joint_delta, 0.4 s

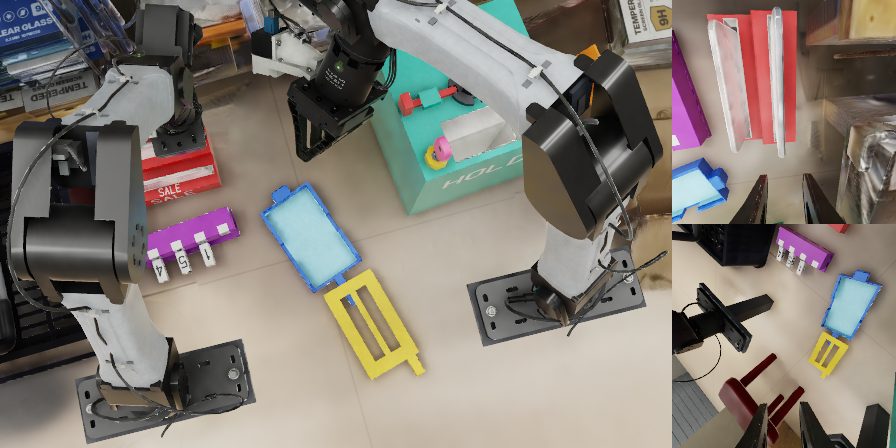R joints 32 107 88 -78 -38 -4, 221 8 326, -41 47 -78, 41 -67 -62, 24. L joints -16 115 62 -31 -6 -106, 343 172 143, 13 8 -99, 99 1 13, 27. Camera -8 36 1157, 16 -4 -99, -23 -97 0

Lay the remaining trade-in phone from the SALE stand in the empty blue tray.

R496488495497496500501 L493541517503478481499
